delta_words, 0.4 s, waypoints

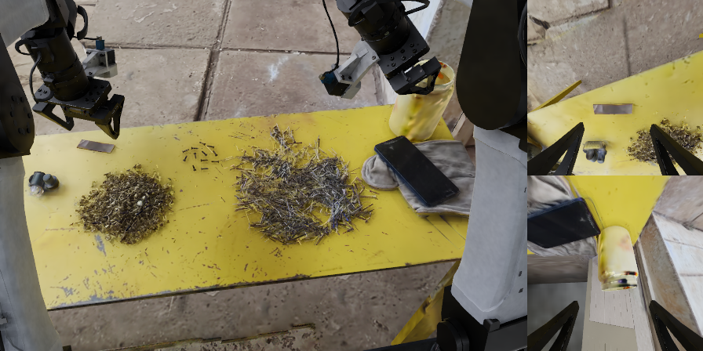R 232 395 527, 62 75 23, -24 -10 96, 95. L -300 506 503, 0 100 3, 97 1 -25, 86. Camera 556, 0 79 62, 100 0 0

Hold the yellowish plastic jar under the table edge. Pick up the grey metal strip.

R left 3 down 7 away 5 tipnear 5 ccw 5 tipright 6 L down 1 near 1 tipaway 0 close 1
